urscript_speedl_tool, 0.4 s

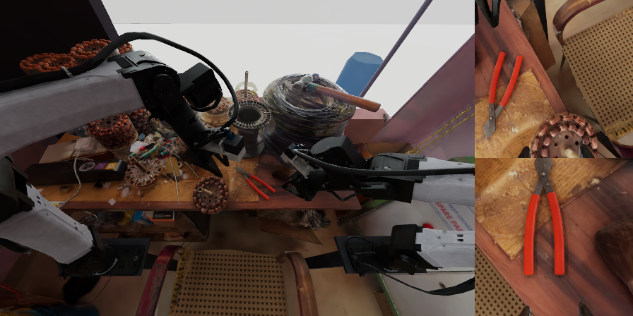R 162 458 233, -51 80 33, 69 14 71, 30. L -38 344 218, 49 82 -28, -49 0 -87, 30. Camera 554, 0 81 59, 100 0 0

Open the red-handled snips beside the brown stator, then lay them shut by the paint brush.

speedl(in_tool([0.001, 0.000, 0.000, 0.00, 0.00, 0.00]), a=5) # right
rq_move(173) # right
speedl(in_tool([0.000, 0.000, 0.000, 0.00, 0.00, 0.00]), a=5) # left
rq_move(170) # left
